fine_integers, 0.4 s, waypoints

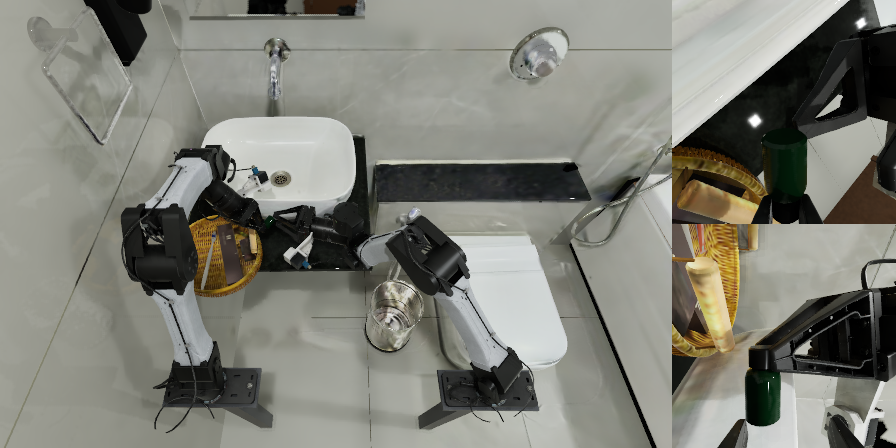R 380 179 130, 22 98 4, -10 -2 99, 48. L 362 230 124, -7 -51 -86, -51 -72 47, 17. Camera -151 20 905, 56 1 -83, 1 -100 -1
37958,17887,12977,1276,20268,20962,4808,36242,22979,12446,25059,-7212,1064,1673

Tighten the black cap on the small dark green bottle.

38267,19732,11738,1479,20584,20926,4804,36225,23120,12423,25128,-7221,1037,155
